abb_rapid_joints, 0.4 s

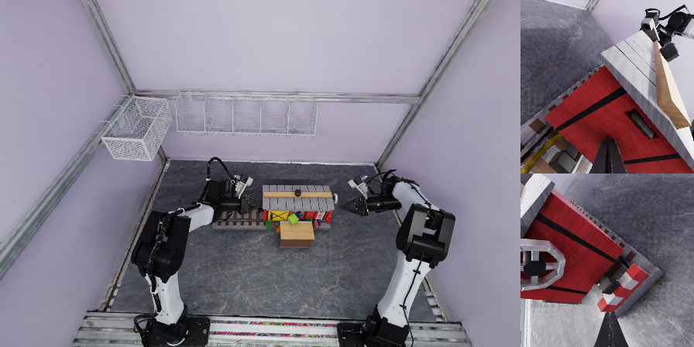R joints -17 129 101 -78 -59 -63, 415 -278 108, 13 86 -49, 64 -45 -62, 0. L joints -13 111 62 14 60 -14, 404 56 132, 20 -94 -28, -64 -34 69, 0. Camera -51 50 859, 64 1 -77, 3 -100 1
T_ROB_R: MoveAbsJ [-17.1,128.8,101.1,-77.6,-59.3,-62.9], vmax, fine, tool0;
T_ROB_R: g_MoveTo 0.0;
T_ROB_L: MoveAbsJ [-13.5,111.2,62.1,14.1,60.1,-14.4], vmax, fine, tool0;
T_ROB_L: g_MoveTo 0.0;

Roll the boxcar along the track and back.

T_ROB_L: MoveAbsJ [-17.1,113.6,63.8,20.0,57.1,-17.8], vmax, fine, tool0;
